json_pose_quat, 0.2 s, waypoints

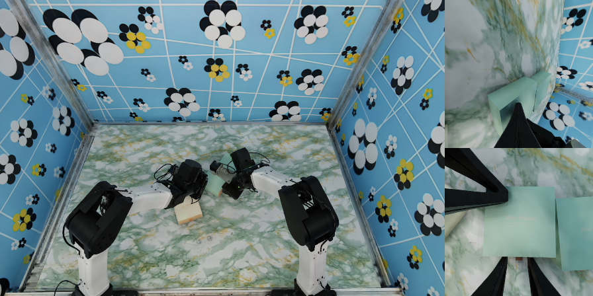R 384 -76 27, 25 41 -88, 84 -55 -2, 32. L 413 11 47, 63 -38 -68, 57 -38 73, 0. Camera -86 -48 905, 61 -1 -80, 0 -100 1
{"right": {"position": [0.384, -0.076, 0.027], "rotation": [0.126, -0.853, -0.460, -0.212], "gripper": 0.032}, "left": {"position": [0.413, 0.011, 0.047], "rotation": [0.346, 0.805, 0.438, 0.202], "gripper": 0.000}}

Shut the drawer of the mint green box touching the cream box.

{"right": {"position": [0.388, -0.074, 0.028], "rotation": [0.121, -0.855, -0.456, -0.216]}, "left": {"position": [0.410, 0.014, 0.043], "rotation": [0.335, 0.810, 0.440, 0.196]}}
